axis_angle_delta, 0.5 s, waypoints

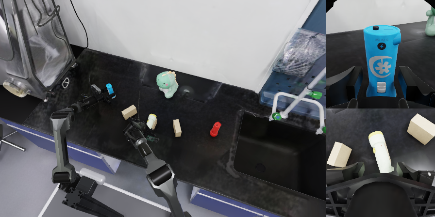R 388 40 140, 55 1 -84, -24 -95 -17, 70. L 589 388 49, 88 -39 -26, -41 -91 0, 52. Camera -68 -240 1154, 50 19 -84, 35 -94 0

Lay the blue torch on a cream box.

right position: 1.4 0.9 3.2; rotation: 0.66 0.34 -0.67 55.8; gripper: 7.0
left position: 0.4 0.0 0.2; rotation: 0.09 -0.97 0.22 0.5; gripper: 0.0
